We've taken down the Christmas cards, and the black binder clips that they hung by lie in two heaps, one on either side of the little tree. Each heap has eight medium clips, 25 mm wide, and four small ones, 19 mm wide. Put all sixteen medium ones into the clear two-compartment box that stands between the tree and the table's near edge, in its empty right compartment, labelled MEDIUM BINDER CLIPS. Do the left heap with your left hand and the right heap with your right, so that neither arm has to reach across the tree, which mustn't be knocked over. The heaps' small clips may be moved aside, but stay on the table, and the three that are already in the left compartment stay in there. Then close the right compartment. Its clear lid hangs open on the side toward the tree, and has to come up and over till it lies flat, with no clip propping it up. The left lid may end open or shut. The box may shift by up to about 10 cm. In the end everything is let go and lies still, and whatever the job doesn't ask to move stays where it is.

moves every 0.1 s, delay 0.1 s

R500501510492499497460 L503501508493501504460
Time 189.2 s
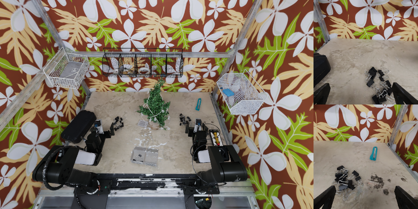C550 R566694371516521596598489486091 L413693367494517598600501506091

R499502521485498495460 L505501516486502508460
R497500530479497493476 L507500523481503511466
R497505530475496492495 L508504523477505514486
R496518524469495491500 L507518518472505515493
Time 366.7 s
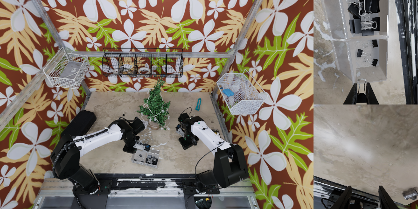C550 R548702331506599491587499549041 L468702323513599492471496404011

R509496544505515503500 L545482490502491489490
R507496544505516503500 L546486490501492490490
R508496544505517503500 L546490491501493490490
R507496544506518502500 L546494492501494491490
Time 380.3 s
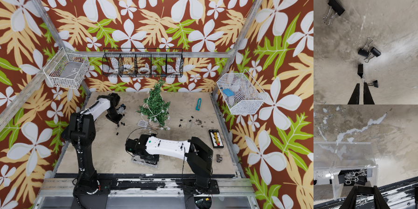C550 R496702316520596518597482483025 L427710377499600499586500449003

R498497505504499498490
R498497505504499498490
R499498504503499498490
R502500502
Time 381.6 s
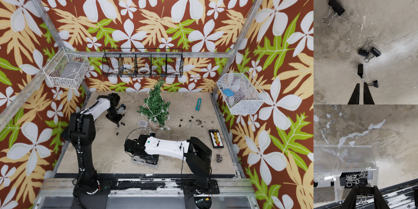C550 R495701317522595521597481484025 L427710377499600499586500449003

R501515502500498501490 L512502490
R502523502500496501490 L513509489
R503527503500495501490 L511515489
R502527504500495501490 L507516494
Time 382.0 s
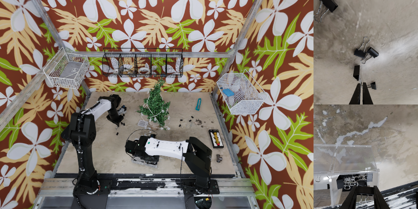C550 R496705317522595521597481485025 L428713375499600498586500449000

R502526505501495502490 L502518499
R500519505501496502490 L494513503
R499512505501497502490 L487508505
R497506505501498502490 L481506506
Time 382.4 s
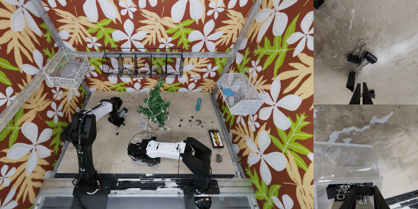C550 R497711316522595522597480489025 L429717375499600499586500449000

R499505504 L476505506
R501505503 L477504506
R501504503 L479501507
R502504503 L487489505
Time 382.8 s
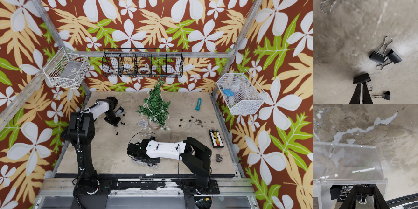C550 R496712317520595523598482490025 L421718377499600499588500452000

R502502502 L494478502
R501502501 L504471498499503500533
L509471494498502500533
L511473491498502500521
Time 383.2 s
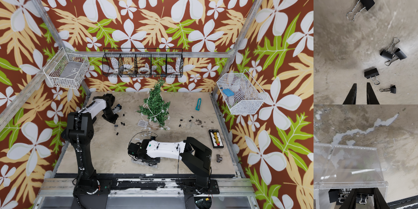C550 R497712317520595523598482490025 L418713380499600501587501451022

L511475490
L513483491
L513488493
L512492494
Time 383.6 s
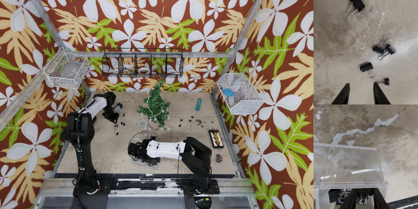C550 R497712317520595523598482490025 L421709379499600499586500450032

L511494495
L511495495
L511497495
L511498495
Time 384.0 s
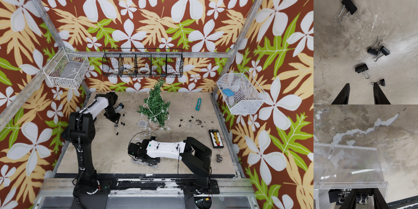C550 R497713317520595523598482490025 L423709379499600499586500449032

L508498495
L506497496
L504496496
L503496496
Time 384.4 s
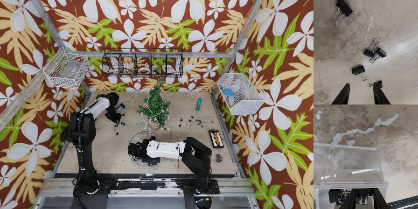C550 R497713317520595523598482490025 L425710379499600499586500449032

L503496496
L503496496
L503495497
L503493499
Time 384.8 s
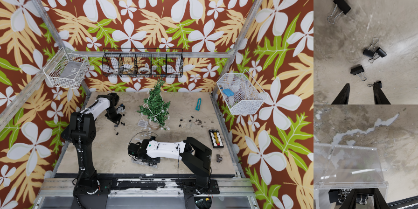C550 R497713317520595523598482490025 L425711378499600498586500450032

L502492500
L500494500
L500498500
hold
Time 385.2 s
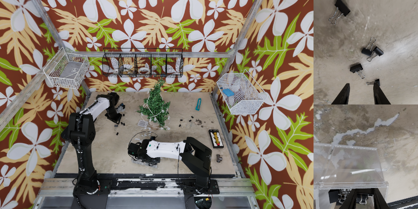C550 R497713317520595523598482490025 L426709378499600500586501450032

L500502500
L500502500
L500502500
L500502499
L500502500
L500502500
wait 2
R500499500500500500514
hold
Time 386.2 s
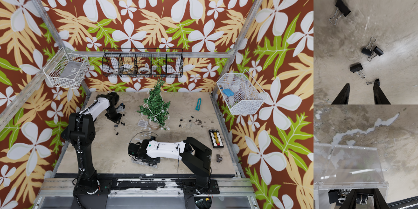C550 R497713317520595523598482490026 L426708378499600500586501450032

hold
R500498500500500500491
R500497500500500500491
R500498500500500500495
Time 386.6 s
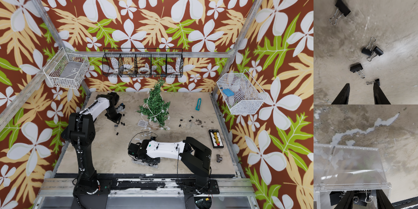C550 R497713317520595523598482490031 L426708378499600500586501450032

R500498500
R500498500
R500498500
R497489495 L495505500500493500508
R493480491 L490509500500487500508
R491474491 L489512499500481500505
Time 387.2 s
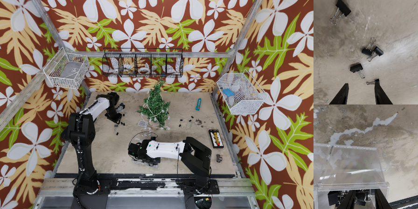C550 R497712317521595523598480490029 L426709378499600500588501452038

R490472491 L489513499499478500500
R495474491502498502500 L491514501500479500500
R498474491503495502500 L494516502500482500500
R503474493506489503500 L496520500500487500500
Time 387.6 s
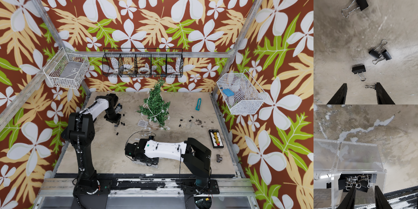C550 R495706315521595523598480492029 L424712377499600500595501468040

R505473495509484504500 L497523500500492500500
R512479498511480505471 L497522500500495500500
R515487501512477505471 L497521501501497500500
R514494504512476506490 L497514502
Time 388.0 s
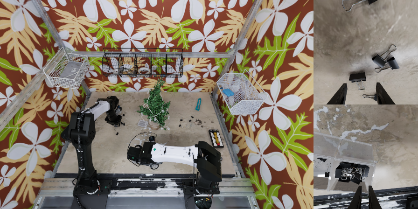C550 R499700313516593533598482504005 L424718377499600499597501475040

R509495506513475508500 L497509501
R505497506513475510500 L497504502
R503497506513474511500 L497504500
R501498506512474512500 L496503499
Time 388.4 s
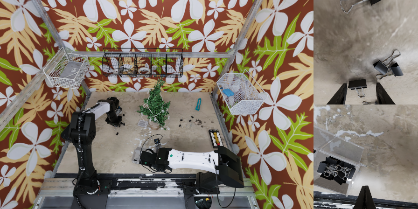C550 R508701313504590544595484525000 L424720377499600500597501475040

R500498506512474512500 L496503499
R499498506512474513500 L496502499
R499498506512474513500 L497502500
R498498506511474514500 L499502499
